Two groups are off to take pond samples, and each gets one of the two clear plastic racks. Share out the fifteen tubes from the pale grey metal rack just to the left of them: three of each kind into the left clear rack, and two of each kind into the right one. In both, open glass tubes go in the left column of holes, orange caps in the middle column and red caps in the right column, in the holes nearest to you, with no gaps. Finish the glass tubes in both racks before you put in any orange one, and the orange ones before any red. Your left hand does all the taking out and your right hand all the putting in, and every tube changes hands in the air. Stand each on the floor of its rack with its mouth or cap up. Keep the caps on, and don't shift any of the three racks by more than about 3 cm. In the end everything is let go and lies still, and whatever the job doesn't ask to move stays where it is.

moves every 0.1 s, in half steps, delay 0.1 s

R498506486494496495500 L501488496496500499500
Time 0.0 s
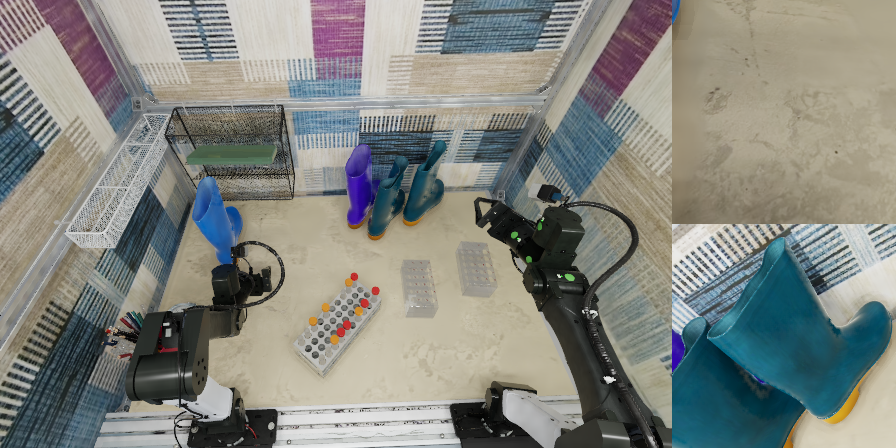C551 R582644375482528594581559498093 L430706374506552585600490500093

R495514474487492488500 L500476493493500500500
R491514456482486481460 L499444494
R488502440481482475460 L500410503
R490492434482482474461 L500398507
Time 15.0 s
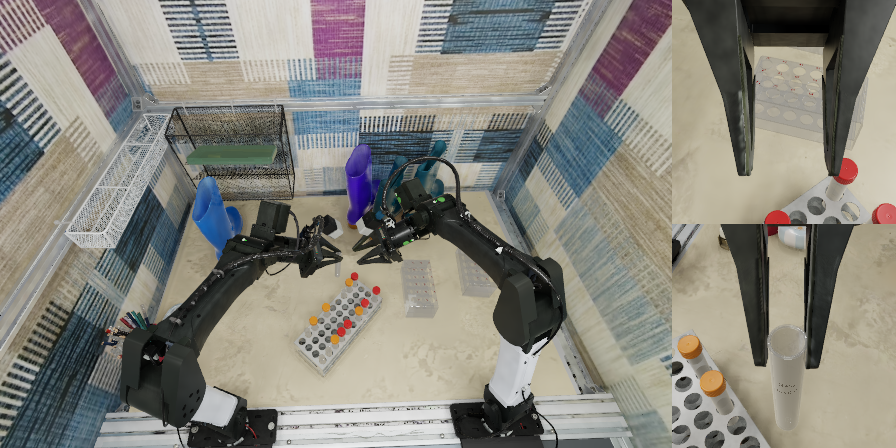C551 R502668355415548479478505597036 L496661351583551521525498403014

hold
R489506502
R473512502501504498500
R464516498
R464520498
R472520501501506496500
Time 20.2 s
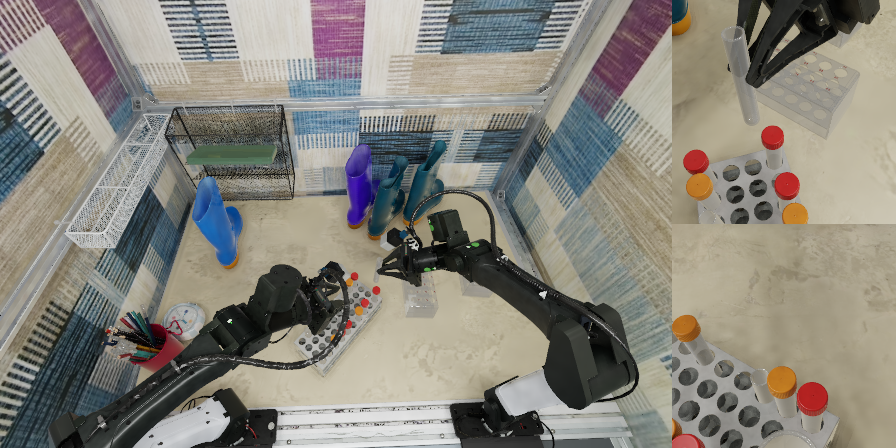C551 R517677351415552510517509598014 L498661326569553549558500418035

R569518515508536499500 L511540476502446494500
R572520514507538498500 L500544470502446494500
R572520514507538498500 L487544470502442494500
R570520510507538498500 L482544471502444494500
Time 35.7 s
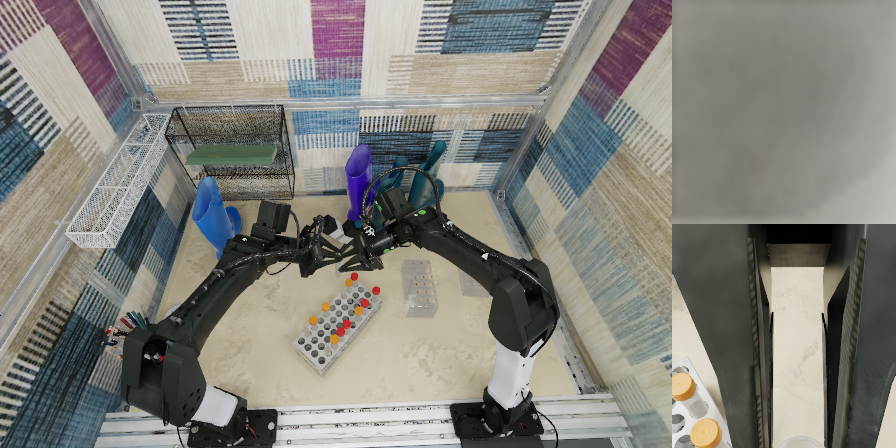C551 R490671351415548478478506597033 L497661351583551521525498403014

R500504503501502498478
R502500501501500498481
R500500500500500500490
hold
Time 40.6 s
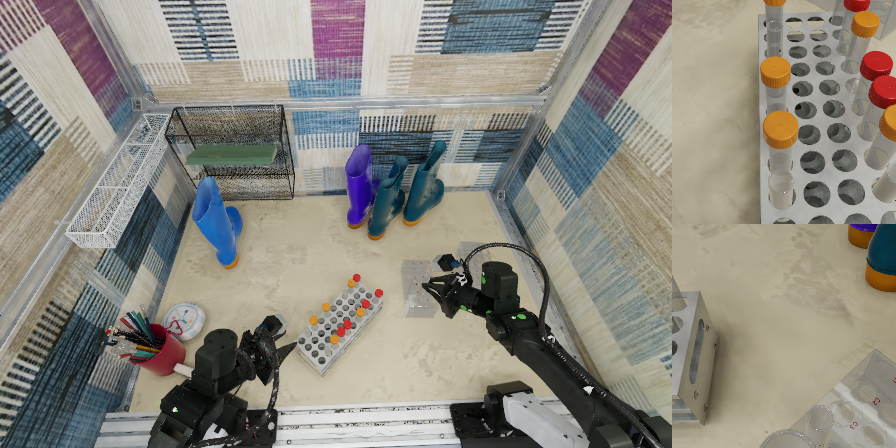C551 R547688349437550559570505571014 L467684312561550561571500429035

hold
hold
hold
hold
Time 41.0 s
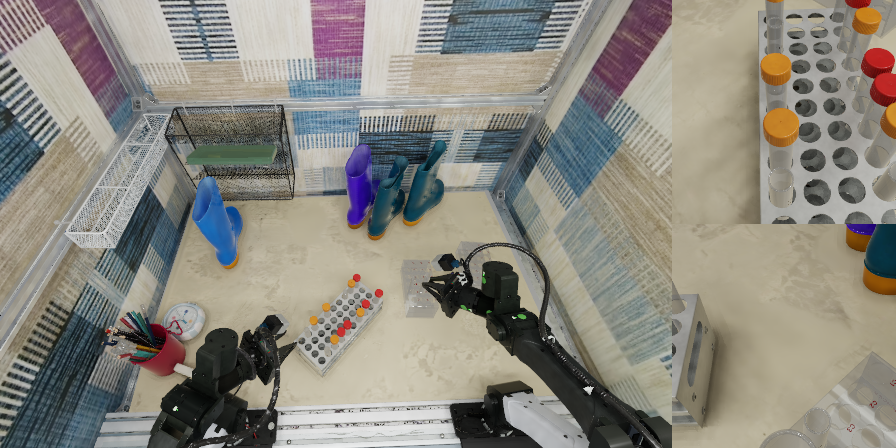C551 R547688349437550559570505571014 L467684312561551561571499429035

R495496506 L502496504503498500500
R490496513503502500500 L506494509
R482496517 L513494520504498498500
R476496522 L519492532505496496500
R478494516502498501500 L527498541508496496500
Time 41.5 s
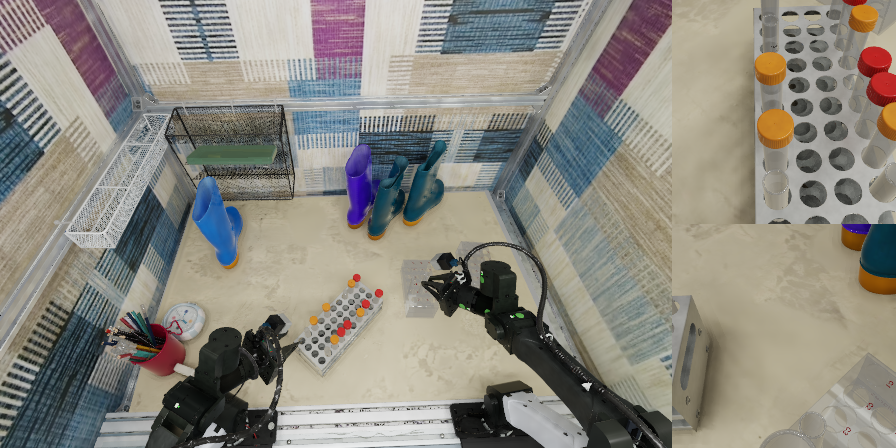C551 R546689350438550560571504570014 L469685313561552560570499429035

R486492515 L533504545509496494500
R492492511 L532510547509496494500
R492496507 L529512547510496493500
R494504505 L526510542512496494500
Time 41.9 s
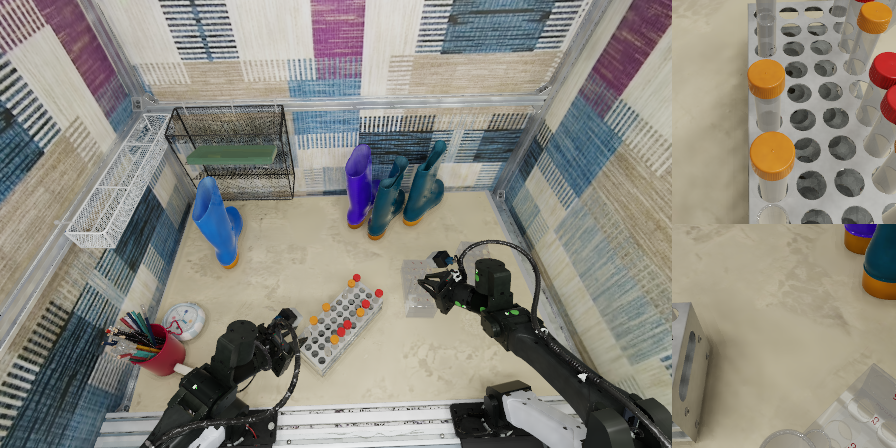C551 R545689352437550560571505570014 L473689317560555558570498429035

R493508502 L523508533513498492500
R494512501 L516498525513498492500
R494518498 L511496521513498492500
R495524496 L508496516510498493500
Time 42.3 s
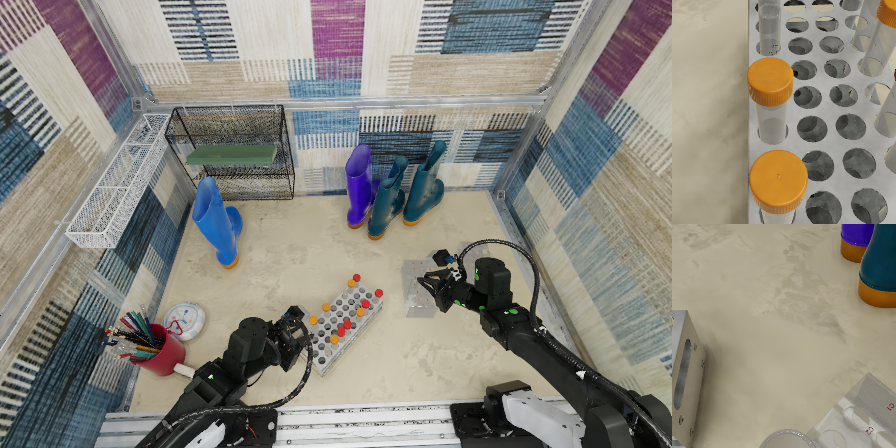C551 R545688353437548561571503570014 L476694321560554559570499429035

R495528494 L508502513508498496500
R494530495 L506504509505498496500
R494530495 L504506508505500496500
R494528495 L501502506505500496500
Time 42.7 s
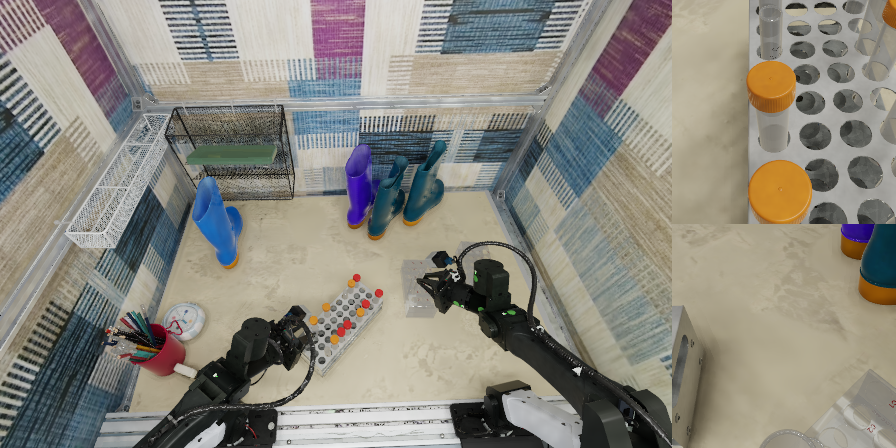C551 R545690353437549561571503570014 L477696322561553559570499429035

R494526495 L501500506505500496500
R492522494 L502498504505500496500
R492520494 L502496504505500496500
R493522492 L500496503
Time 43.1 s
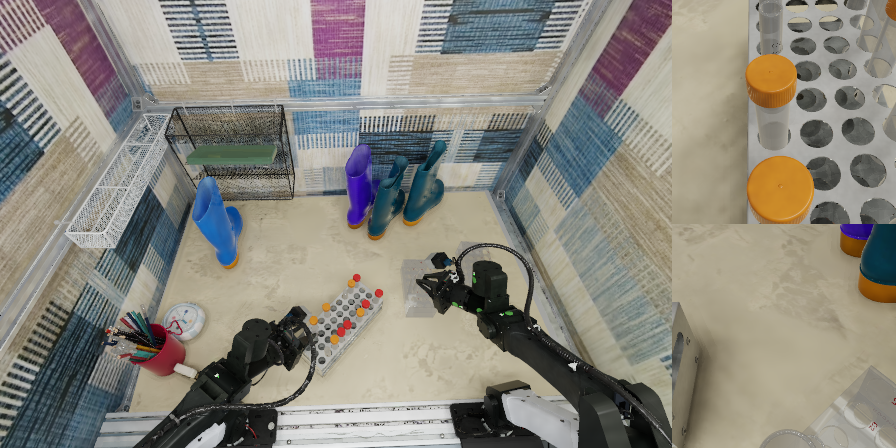C551 R545692354437548561571503570014 L477697322561553559570499429035

R494522491 L500496503
R494522491494498498500 L502494504
R496522489494498498500 L502494504
R496522489494498498500 L500494503
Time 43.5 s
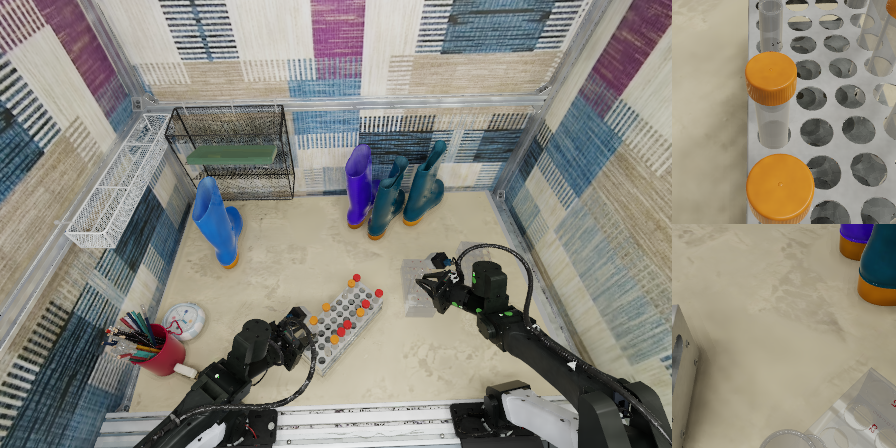C551 R544692354437547562571503570014 L477697322561552560570499429035

R497520490494500498500 L500496503
R498514493
R498504499
hold
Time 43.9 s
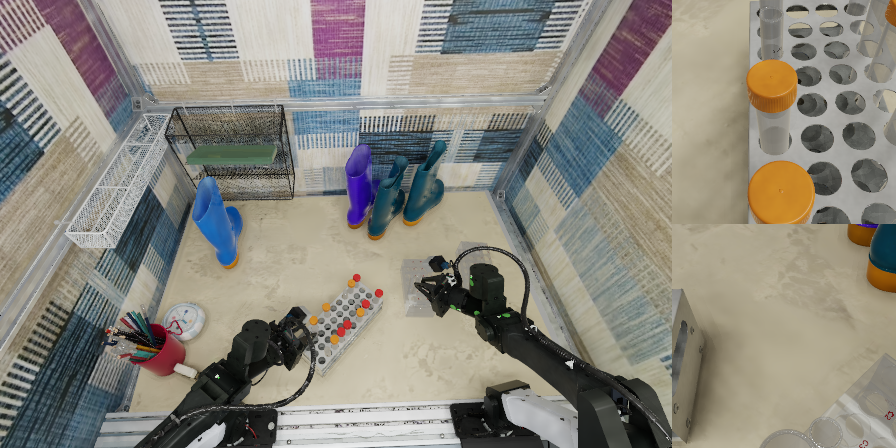C551 R544695353437549560571504571014 L477696322561551560570500429035

hold
hold
hold
R499506502 L500500500500500500475
